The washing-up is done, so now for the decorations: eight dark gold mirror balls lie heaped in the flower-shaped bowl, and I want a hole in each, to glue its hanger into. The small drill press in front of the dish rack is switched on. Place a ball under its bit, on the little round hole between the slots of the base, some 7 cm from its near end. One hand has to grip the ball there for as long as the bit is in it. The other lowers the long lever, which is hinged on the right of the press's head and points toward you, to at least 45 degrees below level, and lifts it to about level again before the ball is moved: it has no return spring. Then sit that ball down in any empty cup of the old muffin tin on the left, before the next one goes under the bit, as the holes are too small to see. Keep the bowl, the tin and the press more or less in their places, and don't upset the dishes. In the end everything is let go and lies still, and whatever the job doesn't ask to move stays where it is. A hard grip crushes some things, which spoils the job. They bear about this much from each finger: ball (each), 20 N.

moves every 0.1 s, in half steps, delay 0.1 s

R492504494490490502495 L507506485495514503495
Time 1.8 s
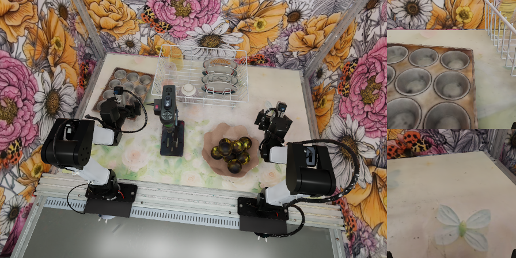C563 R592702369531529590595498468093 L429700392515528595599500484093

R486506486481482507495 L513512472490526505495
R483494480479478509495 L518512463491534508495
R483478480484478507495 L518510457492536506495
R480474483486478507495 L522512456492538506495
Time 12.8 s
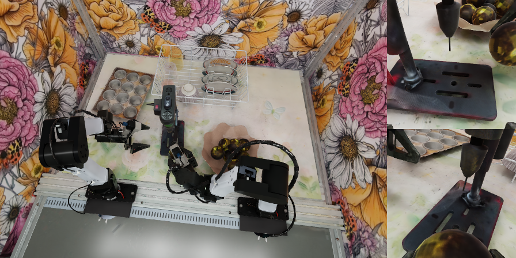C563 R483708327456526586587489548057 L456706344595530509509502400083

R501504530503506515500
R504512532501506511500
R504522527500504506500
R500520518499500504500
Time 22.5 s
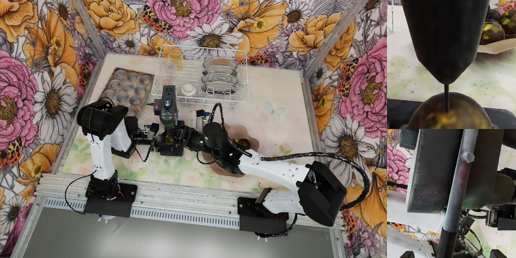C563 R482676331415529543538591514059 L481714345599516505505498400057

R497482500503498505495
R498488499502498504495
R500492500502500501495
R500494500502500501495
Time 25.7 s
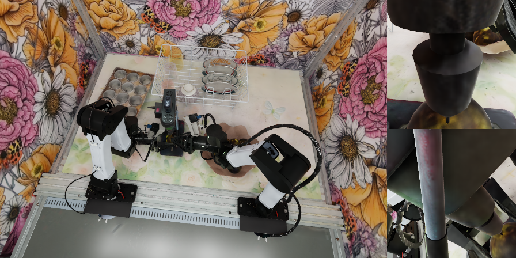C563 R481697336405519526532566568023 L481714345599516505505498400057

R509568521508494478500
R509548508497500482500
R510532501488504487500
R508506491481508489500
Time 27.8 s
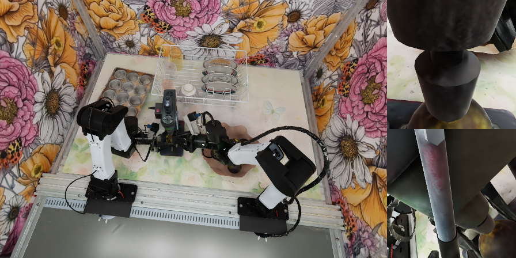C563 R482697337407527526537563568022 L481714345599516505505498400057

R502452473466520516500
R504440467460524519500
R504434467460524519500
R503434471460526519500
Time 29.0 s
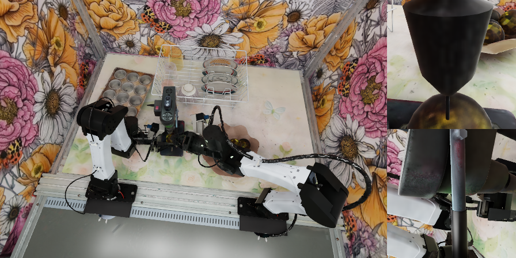C563 R483679328415533542542590515022 L481714345599516505505498400057

R492440501505502515500
R493440499508500515500
R493440499510500516500
R493440499511498515500
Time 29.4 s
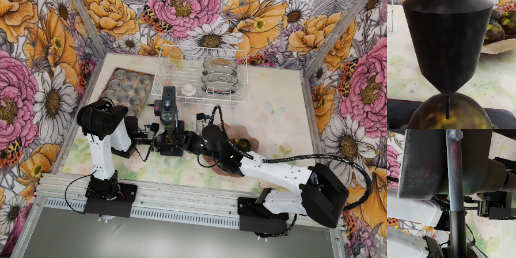C563 R482679328416533542542590512022 L481714345599516505505498400057

R507448498508498506500
R518462497505498497500
R537472497503498487540 L491498495502498501500
R548490496503496479540 L482496493
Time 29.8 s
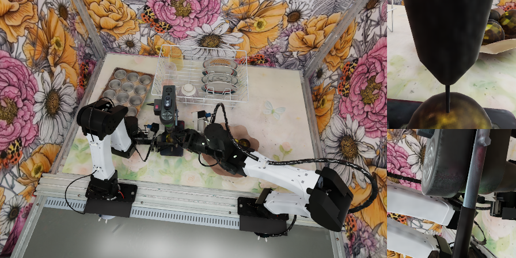C563 R483670327414529543539591515040 L481714345599516505505498400057

R565508498502496467529 L470490493502492501500
R576532497499496457509 L461486496503490503500
R587552490498492446505 L452480504504486501500
R595562487501490440500 L448472511507486498500
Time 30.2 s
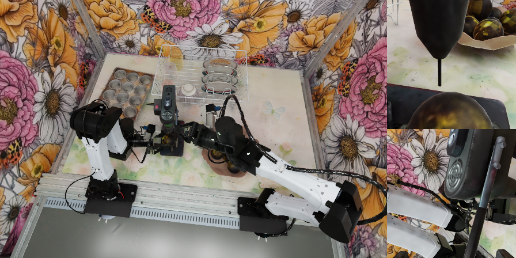C563 R491664328417533545545587520069 L476714344598519510511494401057

R595574481502488436500 L442464525510484498500
R594584475502486436500 L440460530511484496500
R594590473500484435500 L441458539511484496500
R599588474499484433500 L442462540508484496500
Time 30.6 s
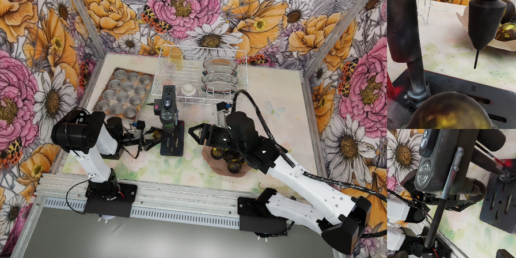C563 R505666327426549546564573526069 L465710349595519525526496404057

R599582474499484433500 L446462546507486498500
R600578472500484435500 L446458554508488499500
R601578471499484433500 L449460559510488501500
R603578472499486433500 L450464562506488502500
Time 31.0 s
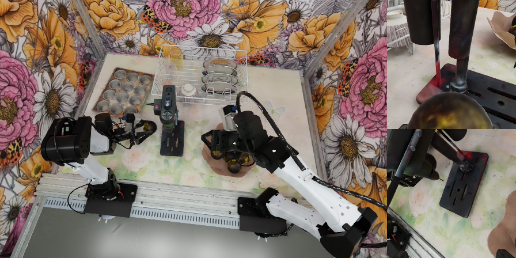C563 R517672325438564545578553533069 L455706358590521538540496408057

R603576472498486435500 L451470564505488504500
R604574473498486435500 L449468569505488507500
R604572473496486436500 L449470575505488510500
R603570472492488438500 L451474579505488512500
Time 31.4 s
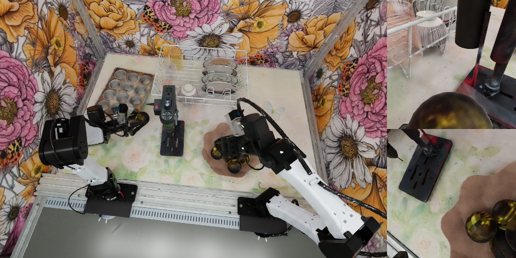C563 R530677324453575546587529540069 L446703368586523546548496412057

R577562474489490451500 L468482557505492510500
R571562472487492457500 L472490552504492508500
R566560472487494460500 L474494549501492508500
R567560473486496461500 L471486559504492508500
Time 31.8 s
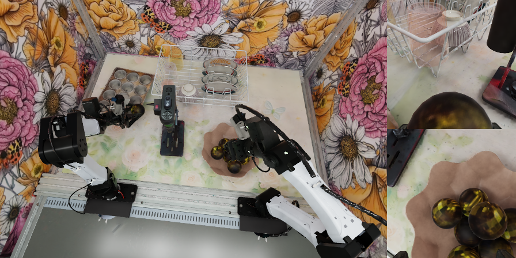C563 R539679323466581548589511544069 L441702376582528550553496415057

R555560473483498467500 L477482549509496508500
R542560473480498475500 L482484543509496508500
R532558472480500480500 L486486538508498506500
R528554474479500485500 L488484542508498506500
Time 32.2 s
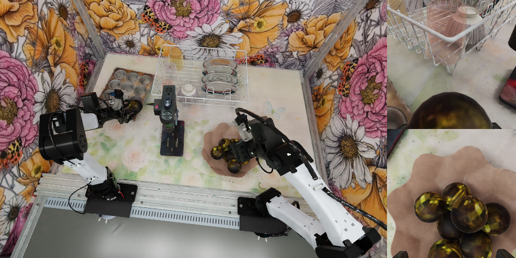C563 R543680323472583549589502546069 L438702382579532552556495417057

R525554474479502485500 L488480542510498506500
R524552475479502488500 L490482536510500506500
R519544477481500489500 L491482535510500506500
R513526485488500492500 L491482535510500506500
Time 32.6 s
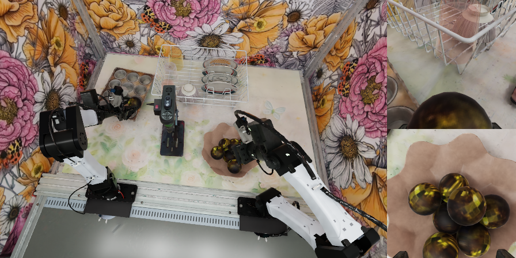C563 R546684321476586546589501545069 L437702386577534553558496419057

R504512493494500498500 L493480536510500506500
R500506497 L494480529510500503500
L496482523512502502500
L499482520512502502500
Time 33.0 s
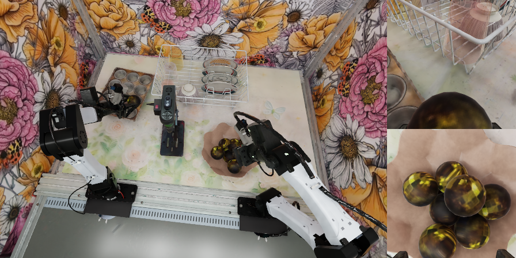C563 R547686320478588543589500545069 L436702388576536554559496420057

L499482520512504502500
L499480520513504503500
L499478520514504502500
L500480516513502500500
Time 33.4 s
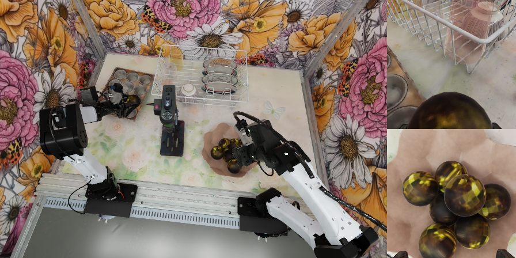C563 R547686320478588543589500545069 L435702389576536554559496420057

L501486508510502501500
L502488507508502499500
L502492504
L503494503
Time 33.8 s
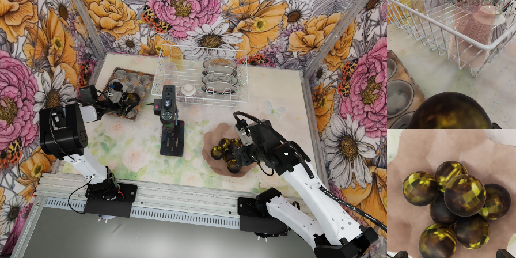C563 R547686320478588543589500545069 L435701391575535556559500420057

L503494500
L504496498
L503498497
L503498497
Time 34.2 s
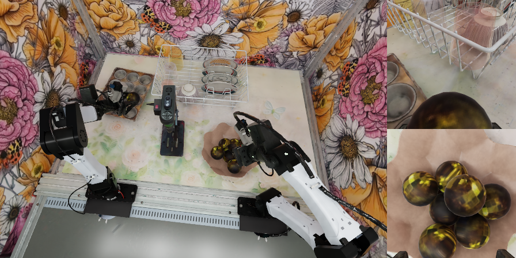C563 R547686320478588543589500545069 L435700391576534556559502419057

hold
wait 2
L499506510495498503500
L499512523489496507500
L498516548484492513500
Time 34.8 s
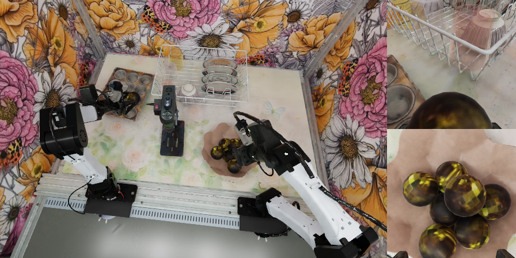C563 R547686320478588543589500545069 L436699392576533555558501419057

L495526564480488517500
R498506514510498498500 L493532573478484520500
R497512529518494497500 L490536573475482520500
R496528541528490495500 L490536573473480522500
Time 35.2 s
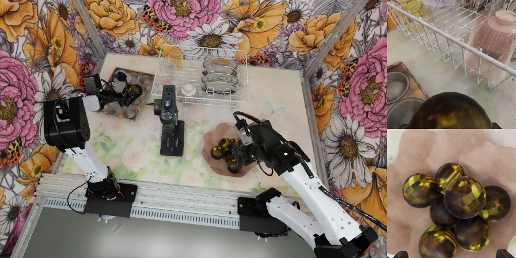C563 R547687320478587543589500545069 L437699402574539555559502419057

R497536553537486490500 L489536572473478522500
R497540556543486489500 L489538572475478523500
R498538558543486489500 L487540571475478523500
R493530554539488491500 L486546572475478523500
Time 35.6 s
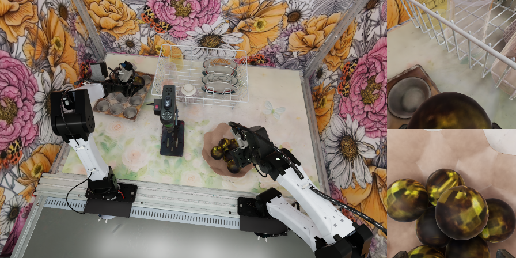C563 R547698325479582552586490550069 L439701417566550556564501423057

R491522550533490492500 L484550571476478522500
R490512546528492495500 L487558562476480522500
R491510542522494495500 L487566555476480522500
R490508536518494497500 L489564541478482520500
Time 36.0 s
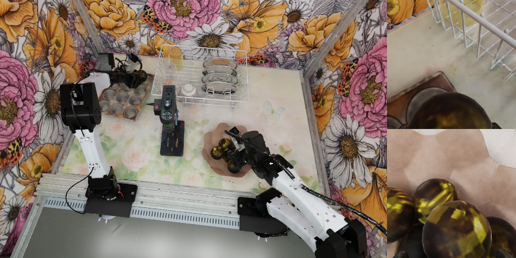C563 R546704329478578559584483552069 L440705428560558556568501426057

R491510532517496496500 L489558528482484519500
R495512525513496498500 L489550517483486517500
R499512520511498496500 L488542511486488514500
R500504516508498496500 L489536509488490514500
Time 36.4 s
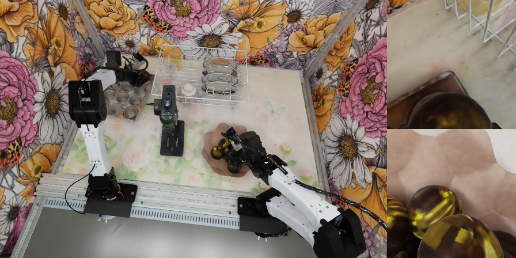C563 R545708332478576561582480554069 L441712433554565553570500429057

R502504510 L491534508490492512500
R503502505 L489528504491492511500
R506502502 L487524502492492509500
R506504500501502496495 L484518500494492508511
